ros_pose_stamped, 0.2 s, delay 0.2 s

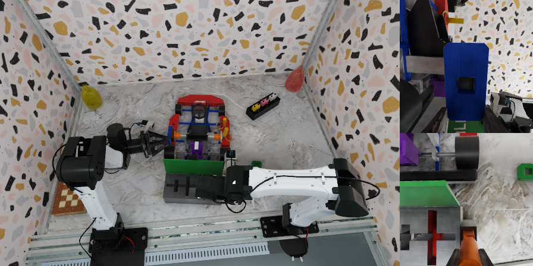R 131 -89 127, 48 -6 -87, -13 -99 0, 19. L 324 122 114, 10 -99 -4, 6 -4 100, 36. Camera -157 17 910, 54 -3 -84, -8 -100 -2
right_pose: {position: {x: 0.1313, y: -0.0885, z: 0.1273}, orientation: {x: 0.965, y: -0.065, z: 0.252, w: 0.016}}
right_gripper: {position: 0.0189}
left_pose: {position: {x: 0.3238, y: 0.1223, z: 0.1143}, orientation: {x: 0.719, y: 0.056, z: 0.018, w: 0.692}}
left_gripper: {position: 0.0359}

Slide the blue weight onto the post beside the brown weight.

right_pose: {position: {x: 0.1313, y: -0.0886, z: 0.1246}, orientation: {x: 0.965, y: -0.065, z: 0.252, w: 0.016}}
right_gripper: {position: 0.0377}
left_pose: {position: {x: 0.3247, y: 0.1188, z: 0.1143}, orientation: {x: 0.720, y: 0.052, z: 0.022, w: 0.692}}
left_gripper: {position: 0.0248}
